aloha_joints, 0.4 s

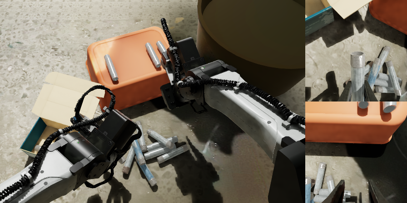R joints 23 97 73 -39 0 0, 375 -69 126, 41 17 -90, 39 -92 1, 38. L joints -40 69 42 -43 -16 -79, 225 104 98, 43 -1 -90, 61 -73 30, 19. Camera 0 4 720, 51 -2 -86, -1 -100 1
[-0.690, 1.202, 0.737, -0.745, -0.275, -1.383, 0.20, 0.405, 1.699, 1.266, -0.680, 0.006, 0.000, 0.40]

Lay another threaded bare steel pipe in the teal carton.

[-0.419, 1.148, 0.798, -0.860, -0.163, -1.278, 0.00, 0.535, 1.516, 1.098, -0.663, 0.082, 0.138, 0.41]
